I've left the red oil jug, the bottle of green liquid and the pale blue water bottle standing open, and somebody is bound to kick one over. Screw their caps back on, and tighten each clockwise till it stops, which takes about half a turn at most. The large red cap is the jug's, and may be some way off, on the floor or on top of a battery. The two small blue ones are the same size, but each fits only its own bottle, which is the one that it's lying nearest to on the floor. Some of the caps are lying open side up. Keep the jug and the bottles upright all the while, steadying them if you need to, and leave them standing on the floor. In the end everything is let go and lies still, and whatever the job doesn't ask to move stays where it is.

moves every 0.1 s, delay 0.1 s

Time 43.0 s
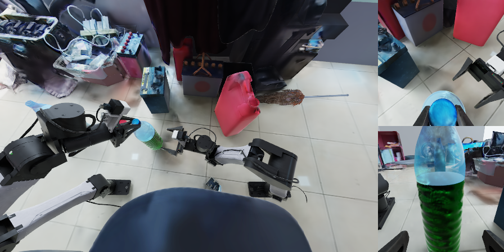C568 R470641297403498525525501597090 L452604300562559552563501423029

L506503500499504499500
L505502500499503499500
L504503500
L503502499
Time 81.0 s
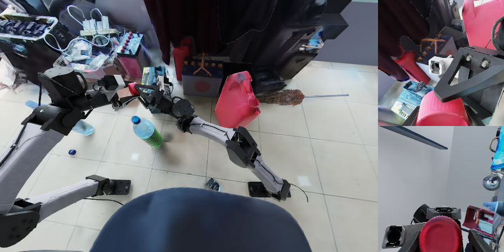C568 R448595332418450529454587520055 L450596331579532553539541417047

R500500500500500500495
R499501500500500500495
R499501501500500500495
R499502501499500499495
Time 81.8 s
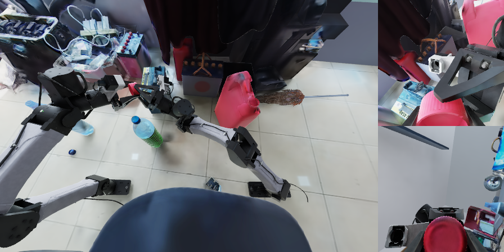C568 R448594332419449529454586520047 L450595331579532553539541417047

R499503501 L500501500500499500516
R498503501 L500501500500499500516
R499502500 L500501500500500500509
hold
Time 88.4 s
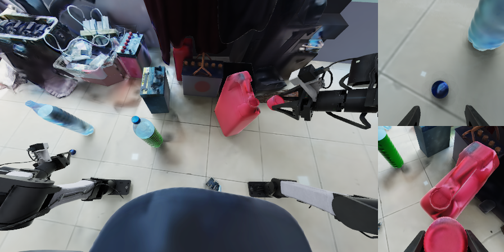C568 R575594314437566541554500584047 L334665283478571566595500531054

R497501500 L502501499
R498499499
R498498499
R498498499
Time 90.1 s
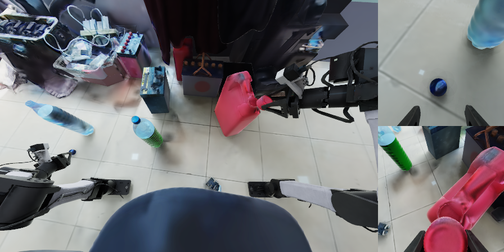C568 R565595316433566534549506587047 L335666282479572566595498532054

R491499520504506498500
R494503517503506498500
R497505515503505498500
R499509513503505498500
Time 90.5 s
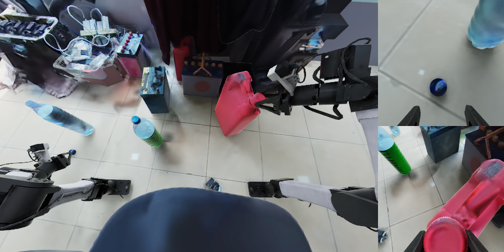C568 R561595318433565536551505586047 L335666282479572566595498532054

R500513510503504497500
R502510509503504497500
R503508506503504497500
R503510502502503497500
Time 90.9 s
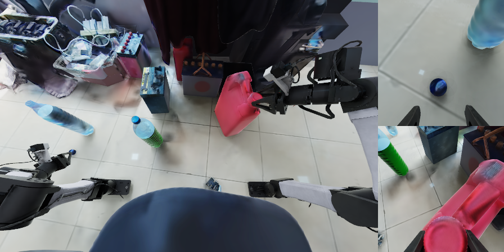C568 R560597320433565537551505586047 L335666282479572566595498532054

R503513502502503497500
R503514502501503497500
R503514502499503497500
R504513502498503497500
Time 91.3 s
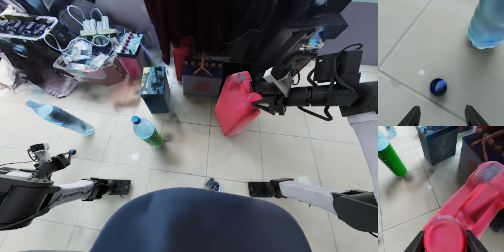C568 R560598320433563539551502586047 L335666282479572566595498532054

R504513501498503497500
R504513501498503497500
R504513501497503497500
R503512501497503497500
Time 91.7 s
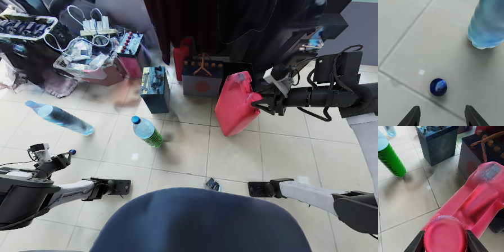C568 R560598321433562540551500586047 L335666282479572566595498532054

R504512501496503497500
R503511500496503497500
R503511500496503497500
R503510500496502497500
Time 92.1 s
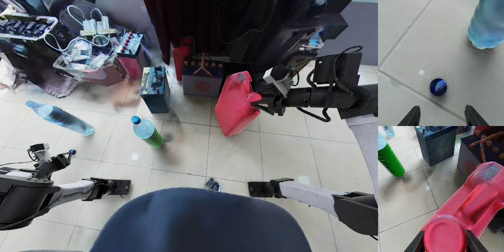C568 R560598321433562541552500585047 L335666282479572566595498532054

R502509500496502498500
R502509500496501498500
R502508500496501498500
R502508500496501499500
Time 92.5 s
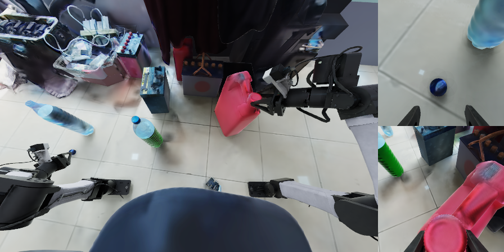C568 R561599321434563542553499585047 L335666282479572566595498532054

R502508499496501499500
R502508499496501499500
R502508499496501499500
R502508499496501499500
R502508499496501499500
R502508499496501499500
R502508499496501499500
R502508499496501499500
R503508499497501500500
R503507498498501501500
R504507498499501502500
R504507497499500503500
R505506496499500504500
R506506496498500504500
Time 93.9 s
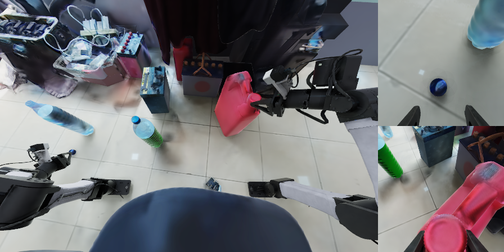C568 R561599321433560543553498585047 L335666282479572566595498532054

R505506496497500503500
R505506496497500501500
R505507496497500501500
R505507496497500500500
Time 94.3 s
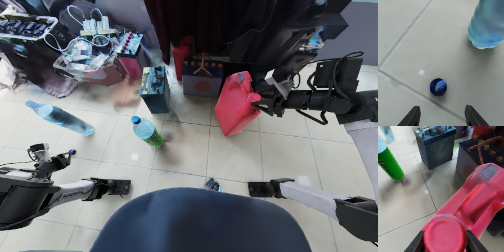C568 R561599321431558543552499585047 L335666282479572566595498532054

R505507496497501500500
R505506496496501500500
R505506496496501500500
R505506496496501500500
R505506496496501500500
R505506496496501500500
R505506496496501500500
R505507496496501500500
R505506496496501500500
R505506496498501502500
R505506495499500504500
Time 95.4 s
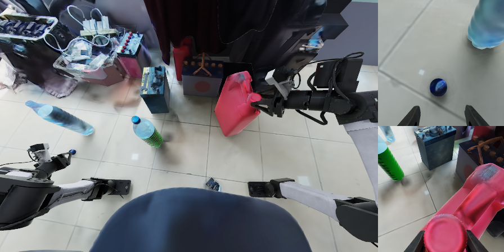C568 R561599321431557544552499585047 L335666282479572566595498532054

R505506495500500506500
R505505495500500507500
R505505495501501508500
R505505495501501508500
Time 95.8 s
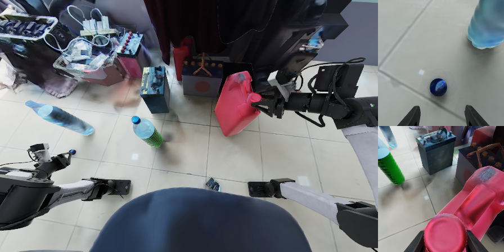C568 R561599321427550546552498585047 L335666282479572566595498532054

R505505495501501508500
R505504496500500508500
R504504496499500505500
R503503497498500503500
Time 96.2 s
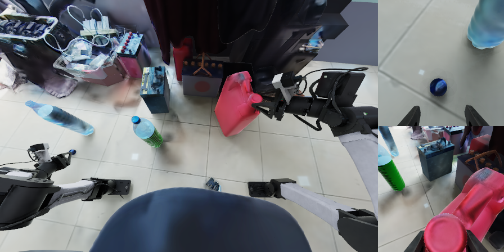C568 R562599320424544548553499585047 L335666282479572566595498532054

R502501497
R502501497
R502501497
R502501497
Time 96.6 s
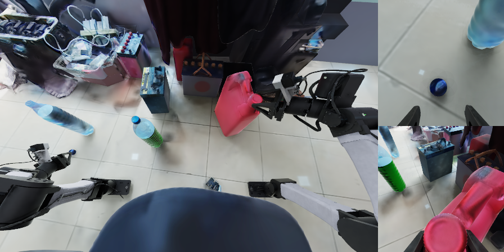C568 R562600320424544548553500585047 L335666282479572566595498532054

R502501497
R502501497
R502501497
R502501497
R502501497
R502501497
R502501497
R501502497
R501503498498499499500
R500504498498499497500
R500505499497499496500
R500506499497499495500
R501507500496500494500
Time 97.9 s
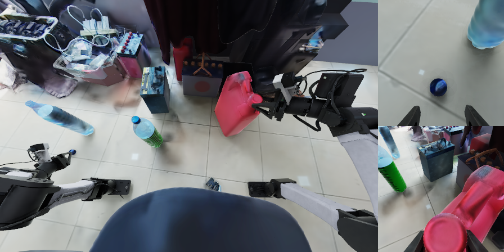C568 R562600320424544547553502585047 L335666282479572566595498532054

R501506499497500494500
R501506499498500495500
R502506499499500495500
R502507500499500496500
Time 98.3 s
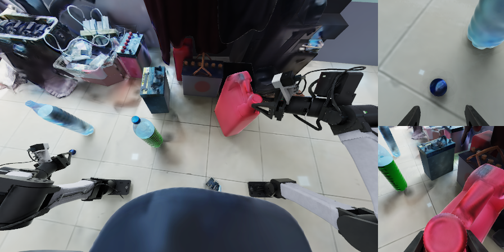C568 R562600320424545546553503585047 L335666282479572566595498532054

R502507500499500496500
R502507500499500496500
R502507500499500496500
R502507500499500496500
R502507500499500496500
R502507500499500496500
R502507500499500496500
R502507500498500496500
R502507500498500496500
R505505506498509496500
R509503511498517496500
R511504512498525496500
R514505512500530496500
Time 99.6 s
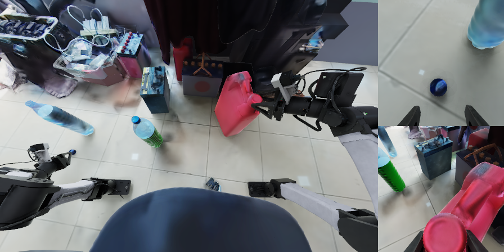C568 R562600320428547552560503580047 L335666282479572566595498532053

R515505512500533497500
R516505511500534497500
R516504509500534497500
R517503508500535498500
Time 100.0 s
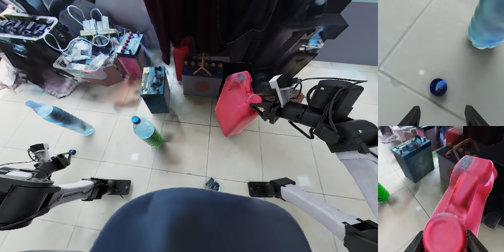C568 R562601320446549568579503561047 L335666282479572566595498532053

R518503507500535498500
R518502505500535498500
R518502504500536498500
R518502502500536498500
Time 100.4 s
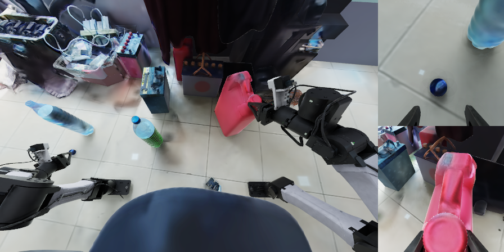C568 R562601321468549581593502536047 L335666282479572566595498532053

R518501501500536499500
R518499498500535499500
R518499496500535499500
R517499495499534499500
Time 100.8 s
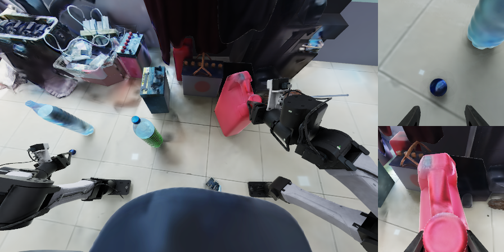C568 R563601321494548588600502506047 L335666282479572566595498532053

R514499495499533499500
R511498495498531498500
R510498495499524499500
R507499496499520500500
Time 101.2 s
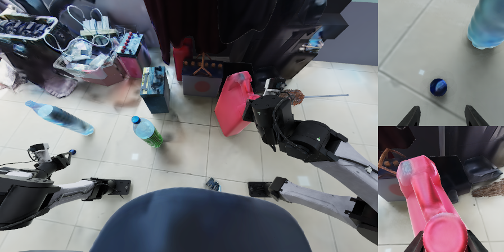C568 R563602321522547585597499475047 L335666282479572566595498532053

R503501497499516501500
R499501498497515501500
R498501498497513502500
R498501498497508503500
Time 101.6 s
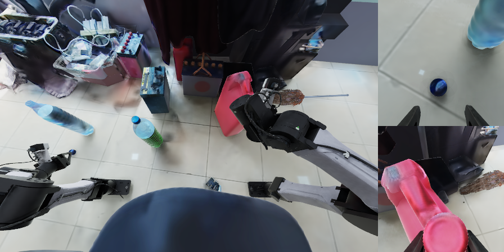C568 R563602321538546580591496459047 L334666282479572566595498532053

R497501498498503505500
R497501498498500505500
R497501498497499505500
R496501498497498504500
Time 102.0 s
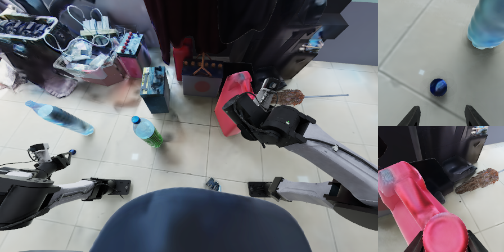C568 R563602320541545579589498455047 L334666282479572566595498532053

R496500498496498503500
R496500498496498503500
R497500498497498503500
R498500499498498503500
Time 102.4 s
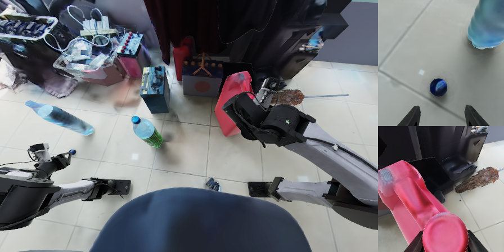C568 R563602320541547578589498455047 L334666282479572566595498532053

R498500499499498502500
R498499499
hold
hold
hold
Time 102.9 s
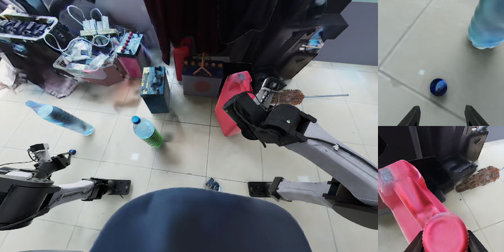C568 R563602320540548578589498455047 L334666282479572566595498532053

hold
hold
hold
hold
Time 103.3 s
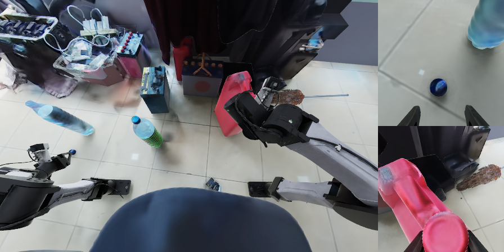C568 R563602320539549578590499456047 L334666282479572566595498532053

hold
R501496501501501500505
R501494501
R501494501501501500537
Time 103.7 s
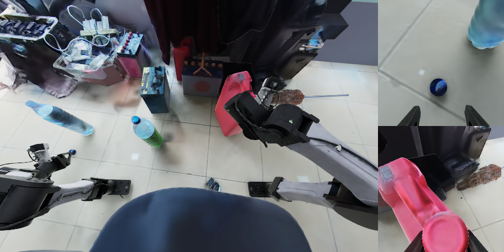C568 R563602320538550578590499456046 L334666282479572566595498532053

R501494501502501500537
R502491503504502499521
R503488505506503499500
R504486506507504499500
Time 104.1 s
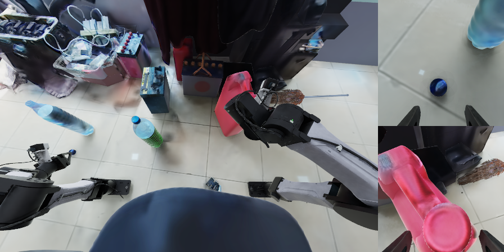C568 R562605319536555575591497459083 L334666282479572566595498532053

R503485506508504499500
R499485508508496499500
R495486510508488499500
R493488508507481499500
